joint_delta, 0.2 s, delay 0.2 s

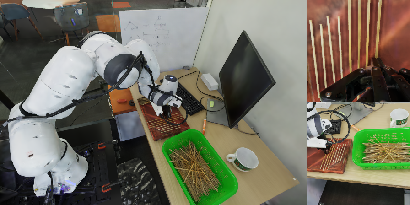R joints 17 44 4 -111 -8 155 23, 562 229 45, 0 1 -100, -6 100 1, 3. Camera 249 -327 875, 25 62 -74, 95 -31 6

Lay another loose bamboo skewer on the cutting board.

R495502504506503493495515
